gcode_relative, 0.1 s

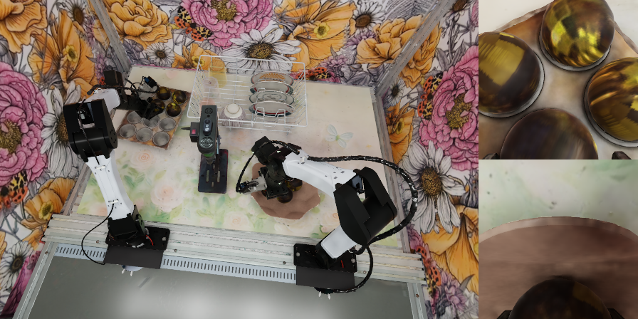R 204 -112 42, 1 5 -100, 93 36 2, 57. L 514 373 47, 53 -46 -71, -64 -76 2, 68. Camera -133 -23 895, 46 3 -89, 10 -99 2

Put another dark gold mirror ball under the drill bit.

T1 G91 G1 X0.0 Y3.2 Z5.4 A1.6 B-0.4 C-1.6 S54.5
T2 G91 G1 X-3.3 Y1.0 Z9.4 A0.0 B0.2 C0.0 S68.2
